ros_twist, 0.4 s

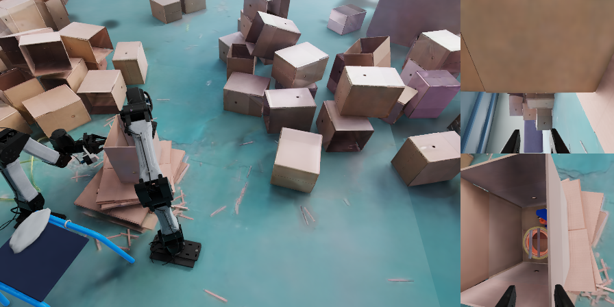R 281 -123 354, 39 39 -83, 20 -92 -34, 35. L 358 131 172, 44 -90 0, 0 0 -100, 28. Camera -362 -605 1079, 64 13 -76, 20 -98 1

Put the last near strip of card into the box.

right_twist: {linear: {x: 0.043, y: -0.108, z: -0.041}, angular: {x: -0.14, y: 0.08, z: -0.13}}
right_gripper: {position: 0.036}
left_twist: {linear: {x: 0.000, y: 0.000, z: 0.000}, angular: {x: 0.00, y: 0.00, z: 0.00}}
left_gripper: {position: 0.028}
